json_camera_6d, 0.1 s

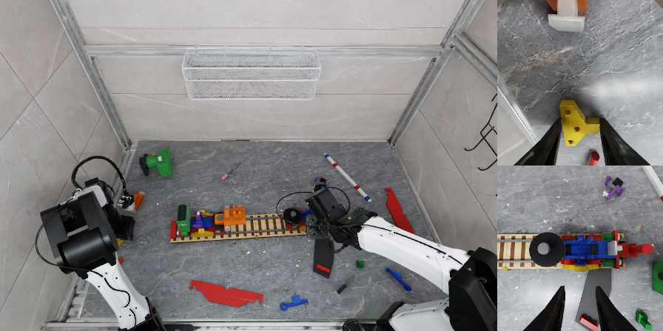R 208 182 864, -5 15 99, 100 -5 5, 39. L -418 236 937, -1 64 77, 99 10 -8, 49. Camera 888, 1 -64 -77
{"right": {"position": [0.208, 0.182, 0.864], "rotation": [-0.060, -0.987, 0.150, 0.997, -0.053, 0.054], "gripper": 0.039}, "left": {"position": [-0.418, 0.236, 0.937], "rotation": [0.127, -0.764, 0.633, 0.992, 0.103, -0.075], "gripper": 0.049}}

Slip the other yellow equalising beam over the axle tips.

{"right": {"position": [0.208, 0.182, 0.864], "rotation": [-0.062, -0.987, 0.150, 0.997, -0.054, 0.055], "gripper": 0.040}, "left": {"position": [-0.417, 0.236, 0.937], "rotation": [0.128, -0.764, 0.632, 0.992, 0.099, -0.081], "gripper": 0.036}}
